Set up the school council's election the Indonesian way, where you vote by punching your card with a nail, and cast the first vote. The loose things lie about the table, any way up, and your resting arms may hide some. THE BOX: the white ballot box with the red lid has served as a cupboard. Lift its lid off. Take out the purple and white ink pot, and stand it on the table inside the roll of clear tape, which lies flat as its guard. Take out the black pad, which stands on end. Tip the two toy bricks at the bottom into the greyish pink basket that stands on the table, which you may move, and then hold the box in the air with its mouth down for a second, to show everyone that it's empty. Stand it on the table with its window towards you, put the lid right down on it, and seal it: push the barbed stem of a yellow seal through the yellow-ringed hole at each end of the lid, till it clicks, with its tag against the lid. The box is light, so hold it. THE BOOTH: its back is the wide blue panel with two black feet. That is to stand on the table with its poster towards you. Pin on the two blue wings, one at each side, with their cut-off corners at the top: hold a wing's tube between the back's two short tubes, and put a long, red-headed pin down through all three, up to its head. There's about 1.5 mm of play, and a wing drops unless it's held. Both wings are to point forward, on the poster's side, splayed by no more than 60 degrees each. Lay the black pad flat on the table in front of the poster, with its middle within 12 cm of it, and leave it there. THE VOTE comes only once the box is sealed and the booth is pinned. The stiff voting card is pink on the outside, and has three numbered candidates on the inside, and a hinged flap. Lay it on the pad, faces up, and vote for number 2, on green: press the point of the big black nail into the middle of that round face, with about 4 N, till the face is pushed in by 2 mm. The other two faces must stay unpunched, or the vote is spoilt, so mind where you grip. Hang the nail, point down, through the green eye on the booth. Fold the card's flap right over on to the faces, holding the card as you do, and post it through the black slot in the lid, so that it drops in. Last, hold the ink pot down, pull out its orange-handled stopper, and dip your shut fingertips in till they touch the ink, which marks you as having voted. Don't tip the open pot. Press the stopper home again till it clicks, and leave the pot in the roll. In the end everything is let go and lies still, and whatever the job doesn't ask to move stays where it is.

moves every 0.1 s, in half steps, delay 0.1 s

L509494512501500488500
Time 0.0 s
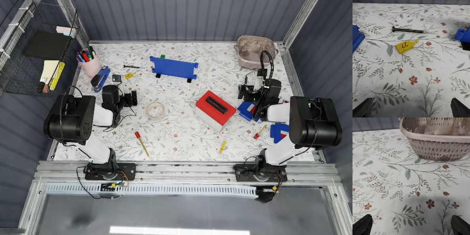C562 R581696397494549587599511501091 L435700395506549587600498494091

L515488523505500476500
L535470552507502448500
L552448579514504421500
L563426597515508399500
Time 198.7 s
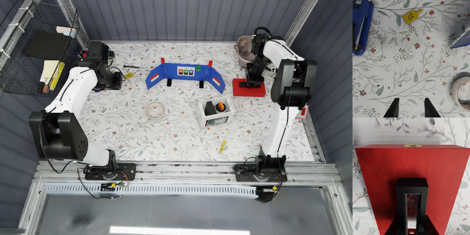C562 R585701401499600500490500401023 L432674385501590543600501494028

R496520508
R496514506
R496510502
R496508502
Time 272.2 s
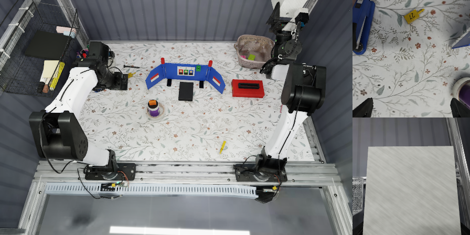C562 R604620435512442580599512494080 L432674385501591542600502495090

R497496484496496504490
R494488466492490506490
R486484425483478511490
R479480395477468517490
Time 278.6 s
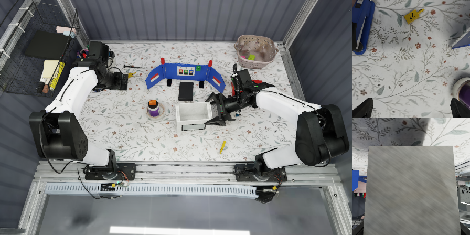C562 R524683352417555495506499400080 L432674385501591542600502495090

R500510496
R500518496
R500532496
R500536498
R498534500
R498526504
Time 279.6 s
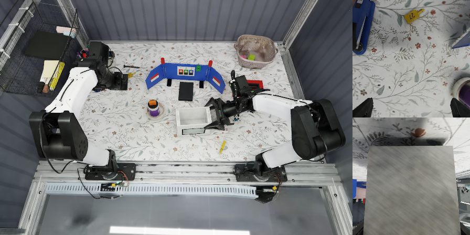C562 R524691351417555494506497400080 L432674385501591542600502495090

R498512502
R498510502
R500510502
R500510500
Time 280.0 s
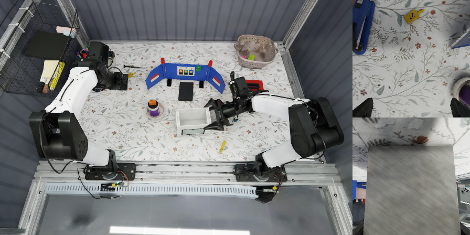C562 R524693352416554494506498400080 L432674385501591542600502495090

R502510500
R502510500
R502510500
R504510500
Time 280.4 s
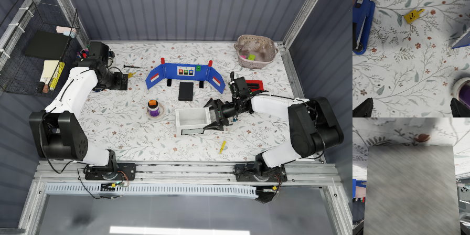C562 R523693352416553494506498400080 L432674385501591542600502495090

R504510500
R504510500
R504510500
R504510500
R504510500
R504510500
R504510500
R504510500
R504510500
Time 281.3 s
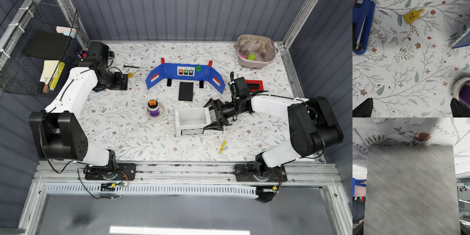C562 R523693351415552493507499400080 L432674385501591542600502495090

R504510502
R504510502500502496514
R504510502500502494511
R504510502500502494510
R504504504
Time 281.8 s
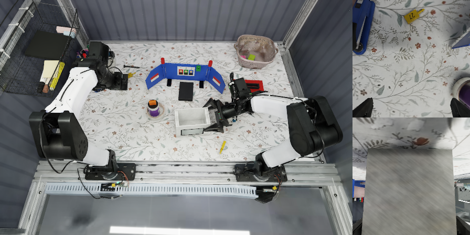C562 R523694351415553493507498400089 L432674385501591542600502495090

R502500504
R502500504
R508496504
R512492503
R524484503
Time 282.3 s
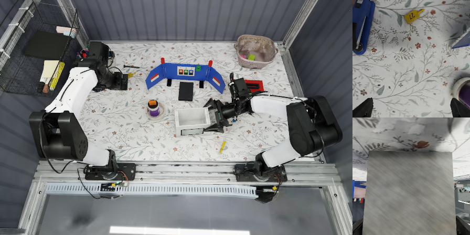C562 R523694351416553493508499400089 L432674385501591542600502495090

R532474504
R540462506
R540448508
R540440506
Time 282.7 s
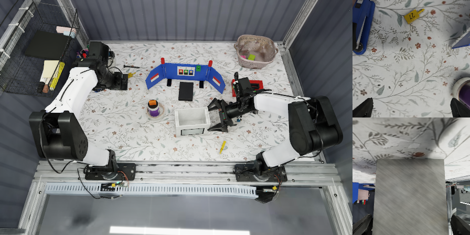C562 R529694352417555494506498400089 L432674385501591542600502495090

R542440498
R538444492
R532448490
R523454489
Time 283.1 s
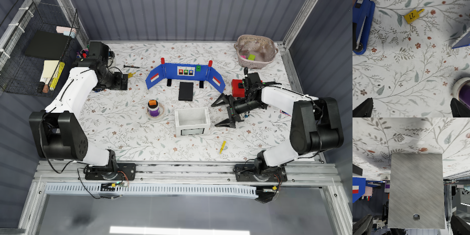C562 R536689354417556495505499400089 L432674385501591542600502495090

R518458491
R529464519534476496500
R543466548570456490500
R554474567593438483500
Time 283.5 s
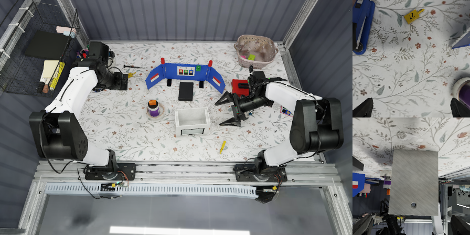C562 R539685355417556495511507401089 L432674385501591542600502495090

R561486565601428477500
R567492555599420471460
R571494552599416469460
R577494550595410469479
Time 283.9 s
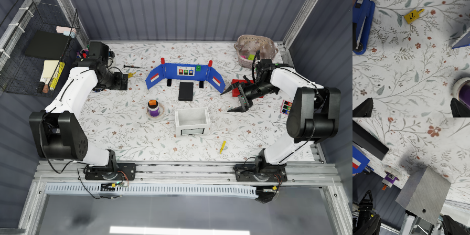C562 R548683368424565500542550424060 L432674385501591542600502495090

R578496546590404467500
R578498546586400468500
R578498546582396466500
R577500548580394466500
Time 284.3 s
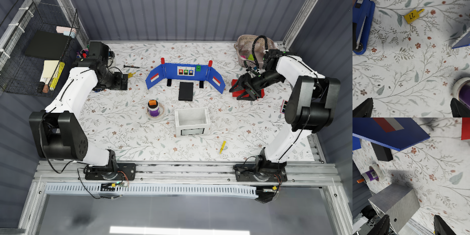C562 R559684377434575502573565478050 L432674385501591542600502495090

R575502550578392466500
R573504552574390466500
R573506554568388464500
R575508554564386465500
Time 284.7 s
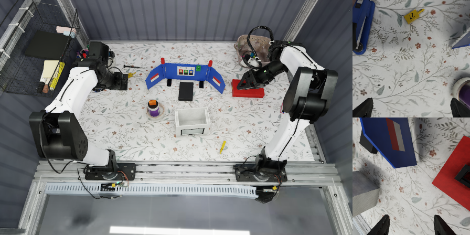C562 R569686387446584503577548542050 L432674385501591542600502495090

R577510550558384465500
R576512542552386465500
R576512538546388466500
R561506523533408472500
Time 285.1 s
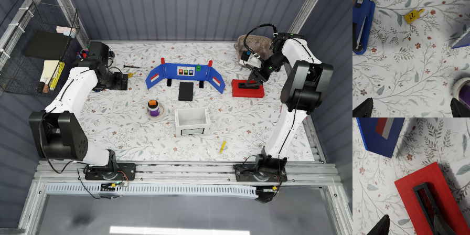C562 R580690398458591506546516588050 L432674385501591542600502495090

R549502514523426479500
R530496498509454486500
R515492489502474492500
R509488488498488494500
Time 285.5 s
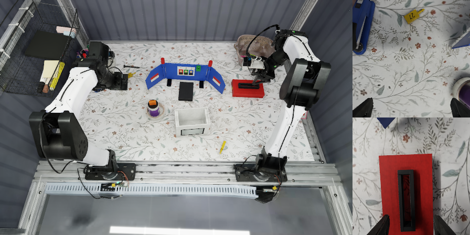C562 R587693402466594506513499599050 L432674385501591542600502495090

R505486488496496496500
R505486488494500498500
R503486488494502498500
R503486490494502498500
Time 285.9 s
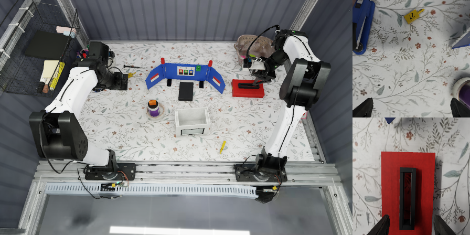C562 R587693401467594505509497600050 L432674385501591542600502495090

R503486490494502498500
R503486490494504498500
R503486490494504498500
R503486490494504498500
R503486490494504498500
R503486490494504498500
R503486490494504500500
R504488492494504500500
R504490494
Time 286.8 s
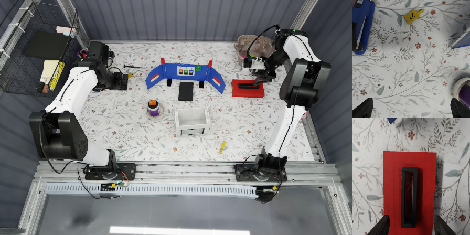C562 R588692401467594504508498600050 L432674385501591542600502495090

R504494494
R502498494
R504498494
R504498496
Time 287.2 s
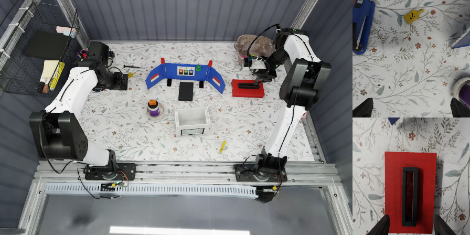C562 R588691401467594504508499600050 L431674385501591542600502495090

R504498496
R504498496
R504498496
R504498496
R502500498
R502500498
hold
R498510498
R494522498
R490538499
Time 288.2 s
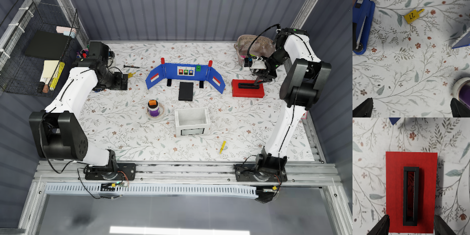C562 R588691400467594504509499600050 L431674385501591542600502495090

R486548499
R486546503
R486540507
R486530507
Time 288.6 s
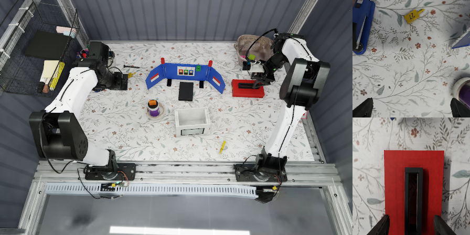C562 R587697400467594503510500600050 L431674385501591542600502495090

R488528505
R488526503
R488528501
R486530499
